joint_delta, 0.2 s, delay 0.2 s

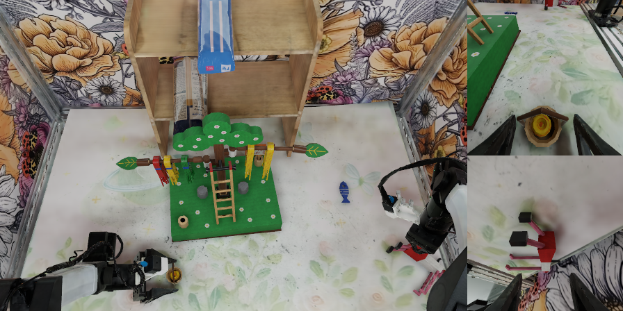R joints -25 101 76 -69 11 -71, 257 -462 92, -13 -15 -98, 72 -70 1, 56. L joints 2 91 23 -11 64 78, 202 156 28, 10 -90 -43, -99 -11 -1, 66. Camera -8 14 926, 53 -2 -85, -2 -100 1

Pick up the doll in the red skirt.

R494508457579505484499 L500500500500500500501
